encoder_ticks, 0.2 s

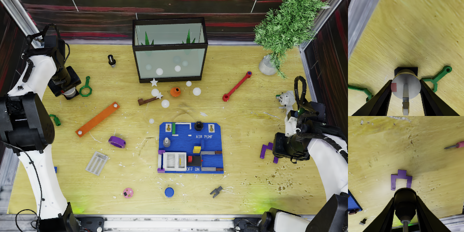R joints -16 79 49 -50 -1 -3, 240 -369 74, 14 -4 -99, -23 -97 0, 41. L joints 7 136 114 -59 -8 -30, 491 393 38, 14 17 -98, 63 -78 -4, 51. Camera 4 -5 857, 42 -1 -91, 0 -100 1
1866,2950,2607,1474,2039,2015,41,2125,3600,3349,1380,1958,1702,51

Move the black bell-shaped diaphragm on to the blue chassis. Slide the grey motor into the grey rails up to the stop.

2011,2992,2707,1443,2042,2029,34,2039,3479,3223,1438,1967,1716,40
